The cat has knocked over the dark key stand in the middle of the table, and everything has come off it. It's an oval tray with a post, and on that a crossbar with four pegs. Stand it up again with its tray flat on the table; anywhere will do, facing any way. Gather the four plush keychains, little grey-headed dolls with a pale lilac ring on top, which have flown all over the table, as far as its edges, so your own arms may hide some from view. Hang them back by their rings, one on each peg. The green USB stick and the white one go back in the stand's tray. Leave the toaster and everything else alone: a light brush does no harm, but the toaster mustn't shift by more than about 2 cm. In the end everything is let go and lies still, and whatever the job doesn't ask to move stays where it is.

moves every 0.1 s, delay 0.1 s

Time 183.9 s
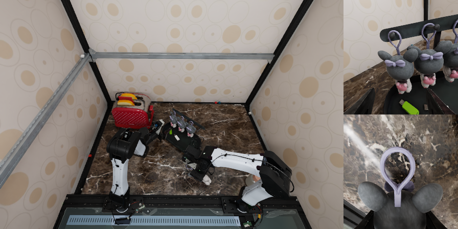C550 R540711323498600506559496581059 L493693395570503571570515430073

R522478515525510502490 L485478465
R520479519526511503490 L488477468
R515477523527512505490 L492490479
R511476526528512507490 L495503488496502501500
R507474528528513508490 L498509498496501501500
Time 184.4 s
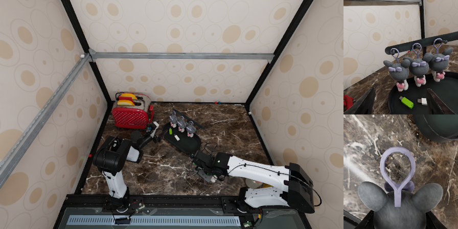C550 R548703327498595532565477573059 L488682385571498570569518430073

R504474529529513509490 L499508503498499501500
R501473530529514511490 L499506503
R499473531529514512490 L499506503
R496472531528515514490 L499505502
R493470531528516515490 L499505502
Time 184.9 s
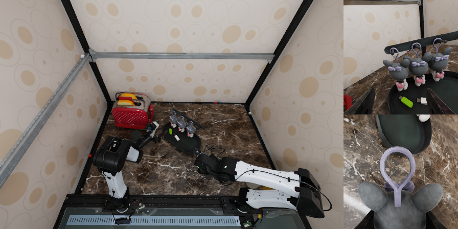C550 R549697335497581558574462556059 L488682385572499570569518430073

R490470531528516516490 L499505502
R489470530529516517490 L499506502
R488473530528517517490 L499506502
R488474529527517517490 L499505502
R486474528527517519490 L499504502
